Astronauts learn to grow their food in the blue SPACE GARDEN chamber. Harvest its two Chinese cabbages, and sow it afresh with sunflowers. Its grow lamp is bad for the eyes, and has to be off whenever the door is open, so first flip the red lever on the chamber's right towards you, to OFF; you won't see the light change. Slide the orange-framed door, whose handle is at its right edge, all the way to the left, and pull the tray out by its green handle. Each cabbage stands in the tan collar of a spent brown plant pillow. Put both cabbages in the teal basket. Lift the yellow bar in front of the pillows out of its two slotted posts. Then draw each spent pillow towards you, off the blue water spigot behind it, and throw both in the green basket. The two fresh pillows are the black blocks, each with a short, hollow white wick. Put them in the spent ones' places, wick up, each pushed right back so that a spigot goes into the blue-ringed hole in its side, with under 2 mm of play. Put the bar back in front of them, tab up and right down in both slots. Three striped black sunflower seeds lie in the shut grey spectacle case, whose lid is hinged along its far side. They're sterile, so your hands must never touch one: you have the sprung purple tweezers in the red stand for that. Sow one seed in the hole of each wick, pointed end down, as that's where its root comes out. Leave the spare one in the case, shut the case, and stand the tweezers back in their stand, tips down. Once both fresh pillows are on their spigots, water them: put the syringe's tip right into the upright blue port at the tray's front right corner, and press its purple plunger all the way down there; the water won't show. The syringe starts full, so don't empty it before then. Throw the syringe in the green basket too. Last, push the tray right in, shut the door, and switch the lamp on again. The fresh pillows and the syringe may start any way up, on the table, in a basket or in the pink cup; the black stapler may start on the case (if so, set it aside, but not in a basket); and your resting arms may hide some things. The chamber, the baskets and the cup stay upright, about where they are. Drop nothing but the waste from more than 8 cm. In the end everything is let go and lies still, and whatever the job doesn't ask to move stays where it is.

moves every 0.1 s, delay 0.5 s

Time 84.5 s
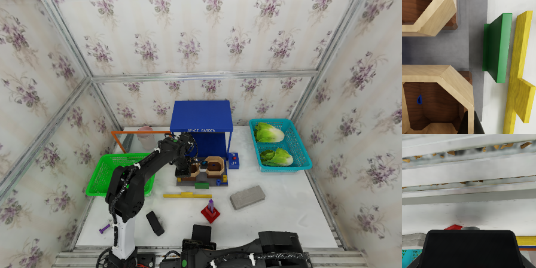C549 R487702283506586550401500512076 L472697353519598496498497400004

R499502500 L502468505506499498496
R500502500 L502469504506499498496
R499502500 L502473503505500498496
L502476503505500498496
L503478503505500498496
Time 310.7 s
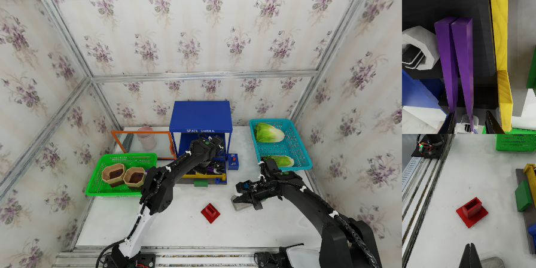C549 R522683316418557492491501600000 L484700366478594526471519406034

L500494502
L500494502
L500495502
L500494501
L501494501501501500482
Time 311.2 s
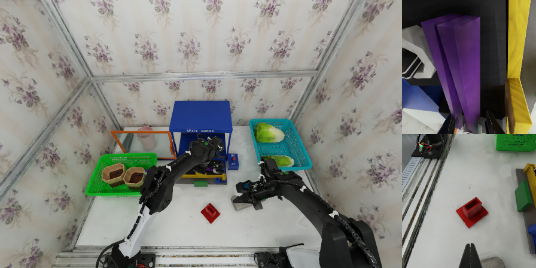C549 R522683316418557492491501600000 L484702368479594527471520407034

L501495501501500500482
L501495500501500499491
L501495500
L500496500
L500496500
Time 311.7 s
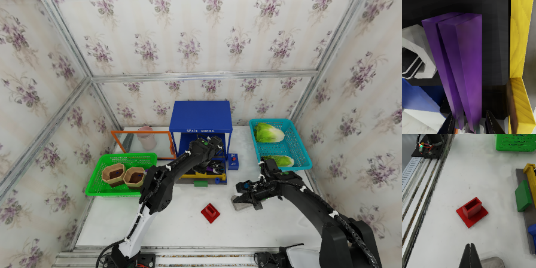C549 R522683316418557492491501600000 L484702368479594527470520407030

L500496500
L500496500
L500493500
L500491500
L500490500
L500491500
L499495499
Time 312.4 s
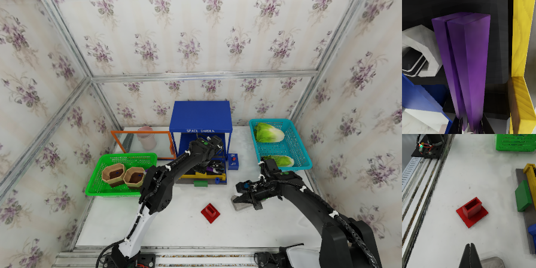C549 R522683316418557492491501600000 L484702368480594528469521407019

hold
L499502499
L500503500
L500503501
L501503501
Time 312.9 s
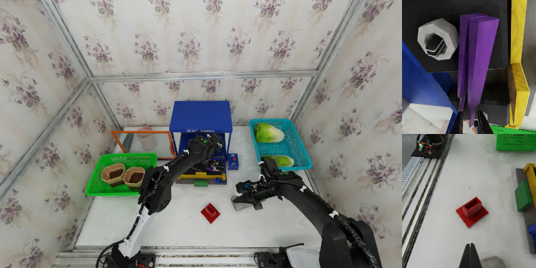C549 R522683316419558492491501600000 L485697369481594529470522407018

L500504501
L500505500
L500507500
L500506500
L500506500
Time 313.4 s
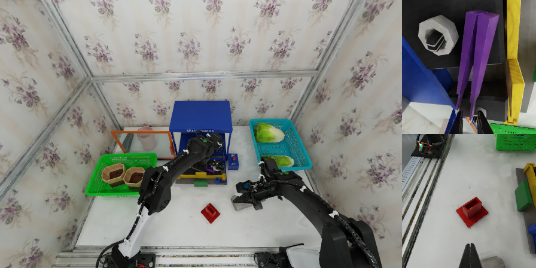C549 R522683316419558492491501600000 L484696368480594529470522407018

L500506500
L500507500
L499507500
L499506500
L500505500
L500503500
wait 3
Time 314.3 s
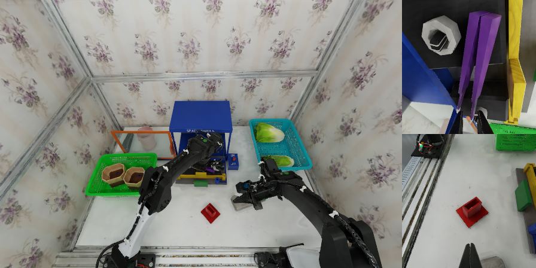C549 R522683316419558492491501600000 L484696369480594529470522407018

hold
L501496500500501500520
L502491499500502499520
L506492498498506497511
L510495497496509495500
L515498495493513492500
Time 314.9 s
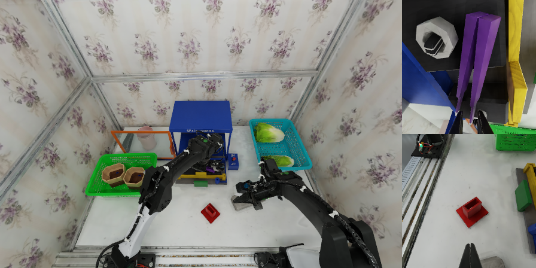C549 R522683316419558492491501600000 L484697368480594528469521407018

L520498495492516490500
L516498497494513492500
L511499498496509494500
L506501498498505497500
L504501499498503498500
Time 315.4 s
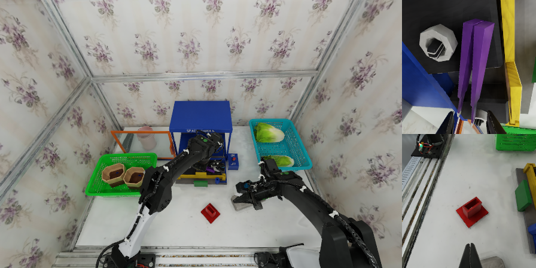C549 R522683316419558492491501600000 L486697368483595527465520408037

L503506501
L502510502
L501511503
L500512502
L500513501
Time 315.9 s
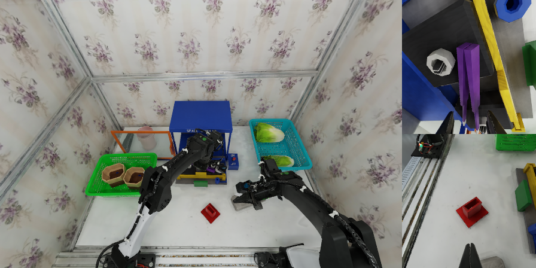C549 R522683316419558492491501600000 L490696367492597523456517412037

L500513501
L500513501
L499514501
L499512500
L499509500
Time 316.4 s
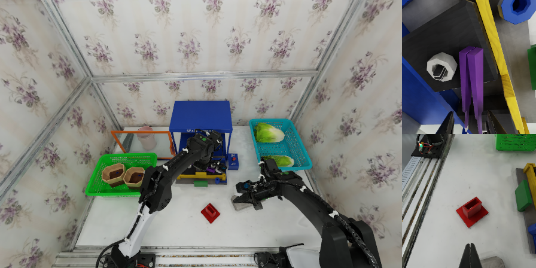C549 R522683316419558492491501600000 L490698368494597522455517412037

L500506499
L500506498
L499506498
L499506498
L499504498
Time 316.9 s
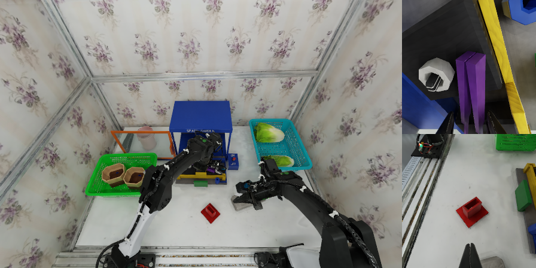C549 R522683316419558492491501600000 L490701369494597522455517412037

L500502499500500500488
L500501500500500500488
L500500500500500500493
hold
hold
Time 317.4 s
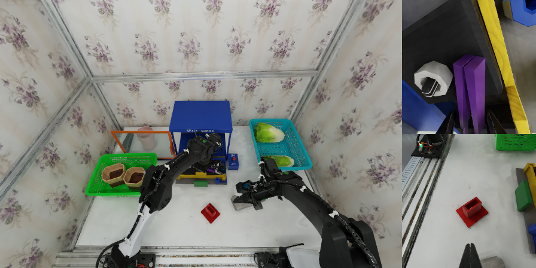C549 R522683316419558492491501600000 L490702368494597522455517412037

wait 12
L501499502500500500505
L502498504501500500505
L502499505
L501502504
L500503502
L499503501
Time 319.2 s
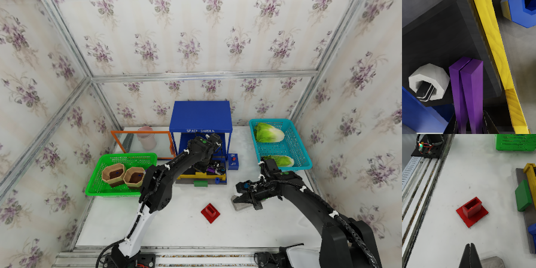C549 R522683316419558492491501600000 L490703368494597522455517412026

L498502499
hold
hold
hold
hold
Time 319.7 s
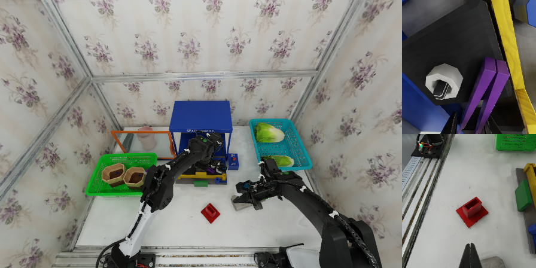C549 R522683316419558492491501600000 L491702370495597523455518412030

hold
hold
hold
L499501500500500500476
L499501500500500500476
L499501500500500500488
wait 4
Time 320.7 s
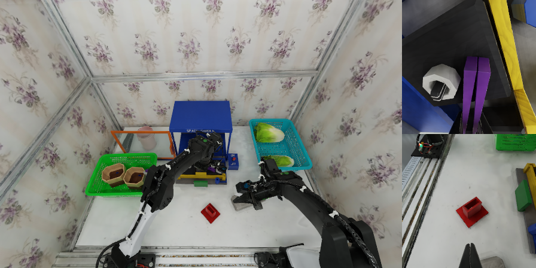C549 R522683316419558492491501600000 L491703370494597522455518412013

hold
L500495500
L500489499
L500482498
L501476496
L501470491
L501467486
L502470487
L504471492
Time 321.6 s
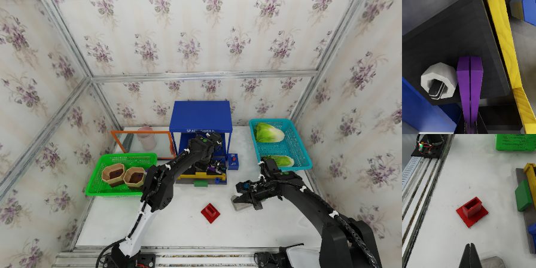C549 R522683316419558492491501600000 L491702370494597522455517412010

L505471497504499497491
L506471498504499497491
L507472499505499496491
L506476498504499497491
L505482498503499497491
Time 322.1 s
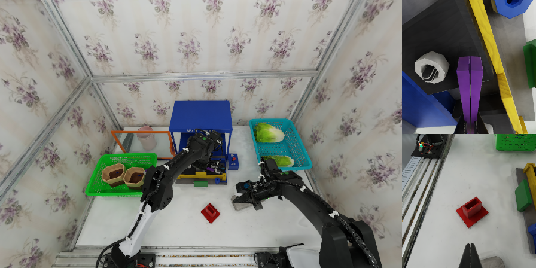C549 R522683316419558492491501600000 L489699367491598518455512412010

L504485499503500498491
L502490500
L501495501
hold
L500502501
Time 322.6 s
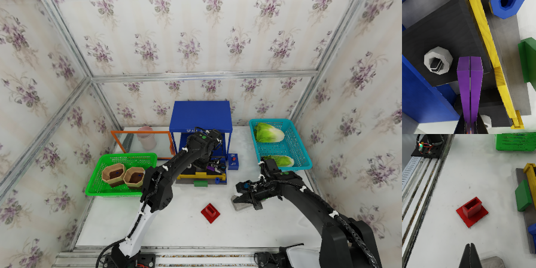C549 R522683316419558492491501600000 L489695367492598520455514412010

L500502501
L501502501
L501502501
L500502501
L500503500
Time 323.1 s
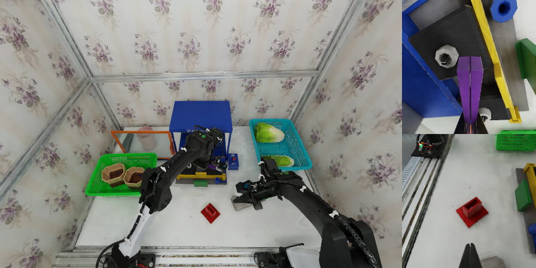C549 R522683316419558492491501600000 L490691366494597522456517412010

L500503500
L500503500
L500503500
L500503500
L500503500
L500503500
L500503500
L500503500
L501502494500497496491
L502500489500495491491
L503495482501492484491
L509482482504489477491
L514474483507487471491
L518474484507487469491
L519480484506487469491
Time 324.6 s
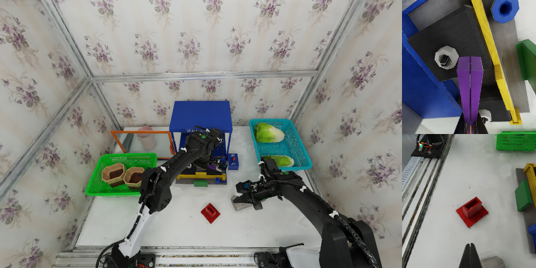C549 R522683316419558492491501600000 L489693366494598521456516411010

L520483484505487469491
L520484484505486469491
L520481485505486469491
L520478486505486468491
L521477485506487468491
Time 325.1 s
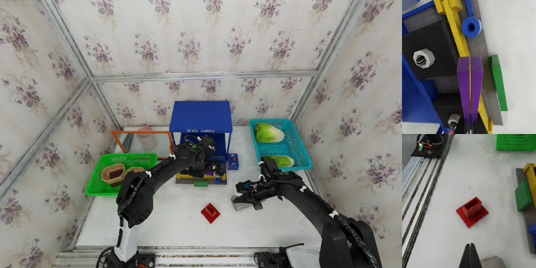C549 R522683316419558492491501600000 L488692354511597521471524407010

L521477484505487468491
L520477484505487468491
L520476485505487468491
L519475485506487468491
L519473486506487467491
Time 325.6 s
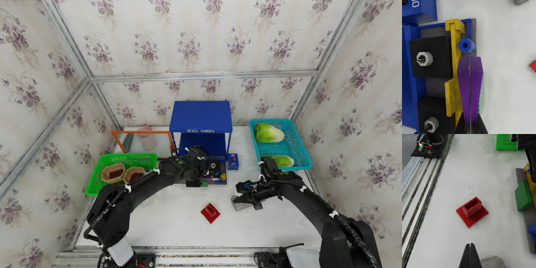C549 R522683316419558492491501600000 L489690345534590528497531405010

L518472486506487467491
L516470487506486467491
L515470488506485467491
L513469488507484468491
L511468489507484467491
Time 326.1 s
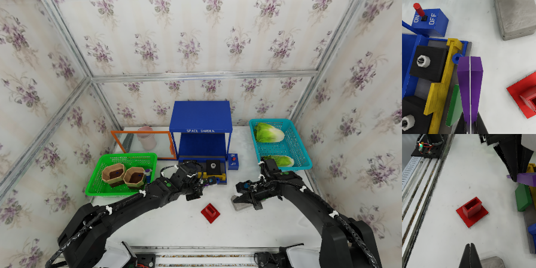C549 R522683316419558492491501600000 L491689334553576537521531407010

L509467490507483467491
L508466491507483467491
L506467498506486473491
L504467499506486474491
L502468499506486475491
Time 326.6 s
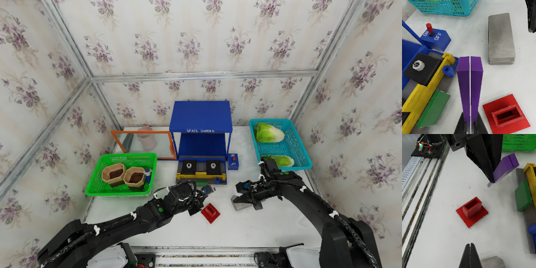C549 R522683316419558492491501600000 L494687323568557547542523412010

L501473497505487476491
L501480498504490480491
L499485504504491484491
L498492505503493488491
L498495503503494490491
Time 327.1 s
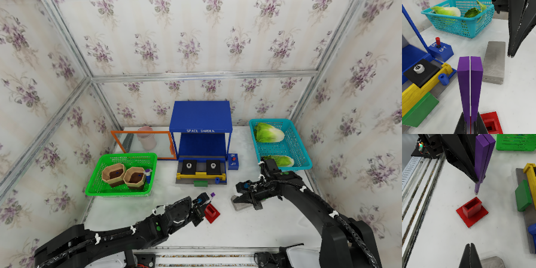C549 R522683316419558492491501600000 L497683316573538558558513419010

L499495501503496490491
L500495501503496490491
L499493502502497491491
L499491502502497493491
L499492502501498494491
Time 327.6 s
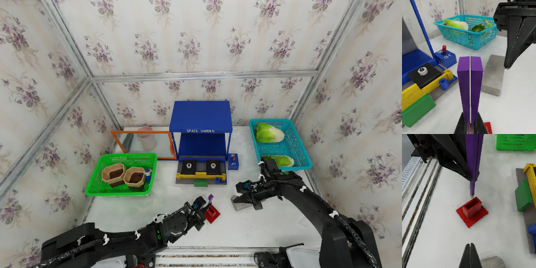C549 R522683316419558492491501600000 L497682314572526564565506424010

L499492502501498495491
L499493502501498495491
L499493502502498496491
L499494501502499496491
L499497500
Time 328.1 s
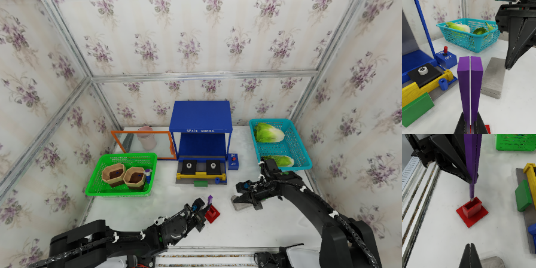C549 R522683316419558492491501600000 L497683314572522566567504426010

hold
hold
hold
hold
hold
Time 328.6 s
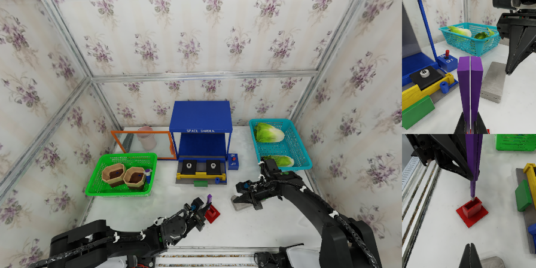C549 R522683316419558492491501600000 L497681314571519567568502427010

hold
L503503500
L505504500
L507504500
L506501500
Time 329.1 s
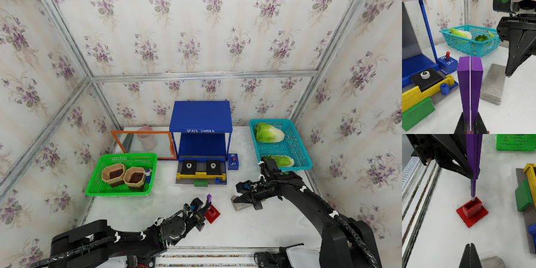C549 R522683316419558492491501600000 L497681315572517568568502427010

L505499501
L504499501
L503499501
L503498501
L502498501
L502498500
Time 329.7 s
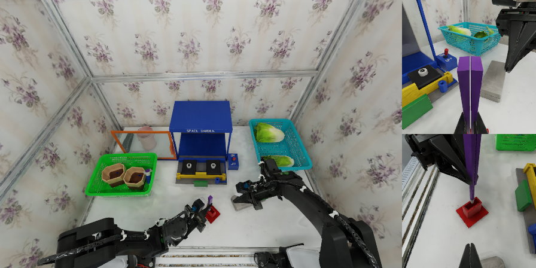C549 R522683316419558492491501600000 L498683314571518567568502427010

L502498501
L502498501
L502498501
L502498500
L502498500
L502498500
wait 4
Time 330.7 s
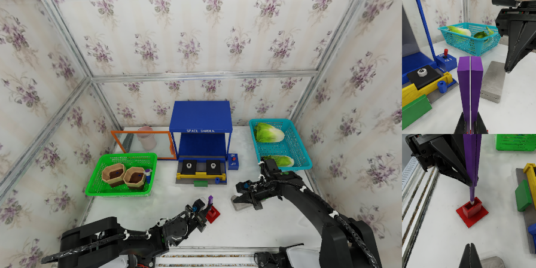C549 R522683316419558492491501600000 L498683314572518568568502427010

hold
hold
hold
hold
L500503501
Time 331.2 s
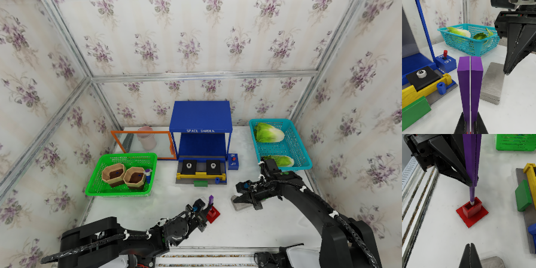C549 R522683316419558492491501600000 L499683314572517567568502427010

L500505501
L500508500
L499506500
L499509500
L498511500
L497511499
L496508499
L496504499501500497491
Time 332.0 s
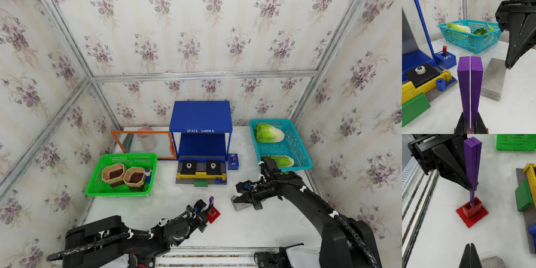C549 R522683316419558492491501600000 L499686314571520567568503427010

L496506499
L496506499
L496507498
L495506498
L495506498
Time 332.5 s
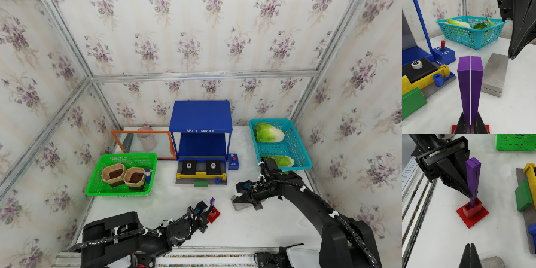C549 R522683316419558492491501600000 L500691315571520567568503427010

L495503499
L495502499
L495502499
L495502499
L495502498
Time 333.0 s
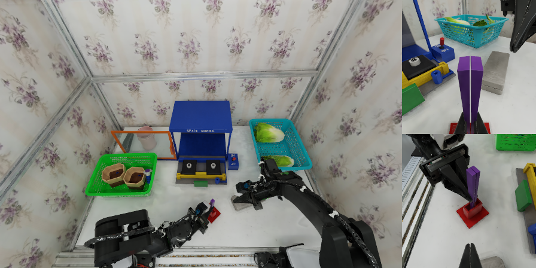C549 R522683316419558492491501600000 L500694315571520567568502427010

L495502498
L496502499
L497502499
L498502500
L498502500
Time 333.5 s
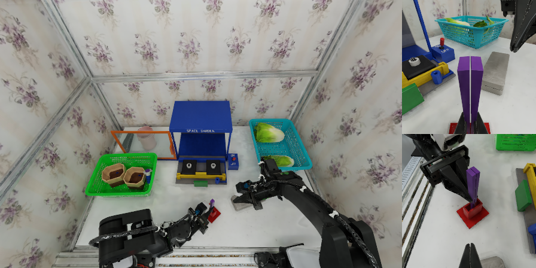C549 R522683316419558492491501600000 L500694315572518567568502427010

hold
hold
L500502500500500501514
L500503500500500501508
L500503500500500501506
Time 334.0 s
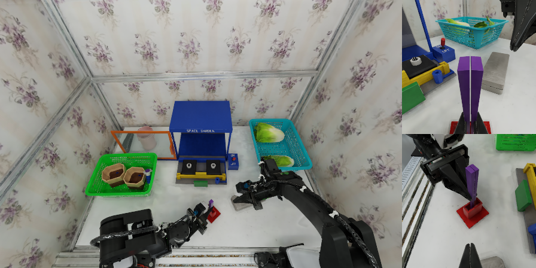C549 R522683316419558492491501600000 L499694314572518567568502427010

L500502500
hold
hold
L500502499500500501528
L500502500500500501528
L500502500500500501515
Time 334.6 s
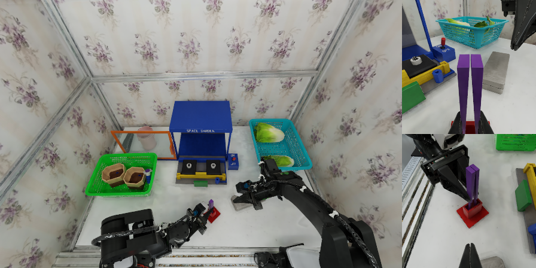C549 R522683316419558492491501600000 L499694314572518567568502427018

hold
hold
hold
L495497495496500503500
L490495490493500506500
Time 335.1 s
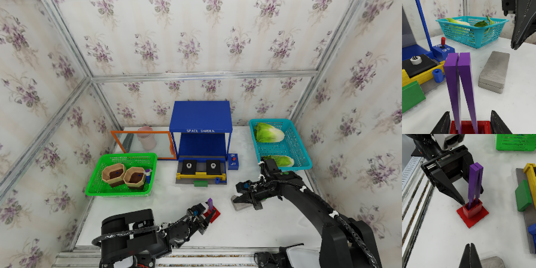C549 R522683316419558492491501600000 L499695314572518567568502427045

L486490486491499508500
L484490484489499510500
L479496483485498516500
L476497482483498520500
L473493491481498522500
L468495499480497524500
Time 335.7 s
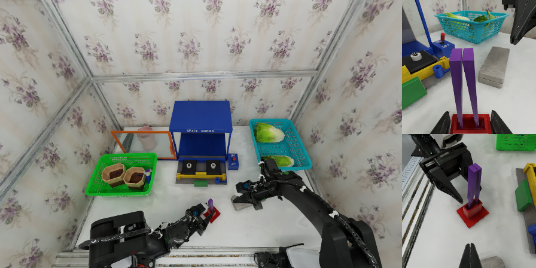C549 R522683316419558492491501600000 L497693313571522566568502426045

L468509514482497523500
L469518525484497519500
L474521531486499514500
L487511518491502508500
L496499520493504504460
